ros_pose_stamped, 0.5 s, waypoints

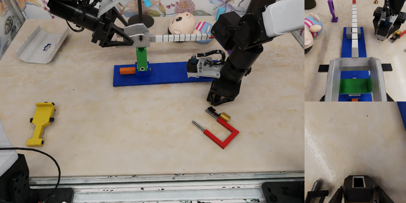R 283 -158 17, 7 15 -99, 92 -40 1, 46. L 391 91 155, 3 -86 -51, -100 -4 0, 56. Camera -111 36 481, 63 -1 -77, -2 -100 -1
right_pose: {position: {x: 0.2828, y: -0.1584, z: 0.0168}, orientation: {x: -0.833, y: -0.547, z: -0.073, w: 0.044}}
right_gripper: {position: 0.0459}
left_pose: {position: {x: 0.3905, y: 0.0909, z: 0.1551}, orientation: {x: 0.626, y: -0.603, z: 0.356, w: 0.343}}
left_gripper: {position: 0.0558}

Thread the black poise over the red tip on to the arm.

right_pose: {position: {x: 0.2828, y: -0.1584, z: 0.0167}, orientation: {x: -0.833, y: -0.547, z: -0.073, w: 0.044}}
right_gripper: {position: 0.0452}
left_pose: {position: {x: 0.3917, y: 0.0925, z: 0.1485}, orientation: {x: 0.628, y: -0.602, z: 0.357, w: 0.341}}
left_gripper: {position: 0.0411}
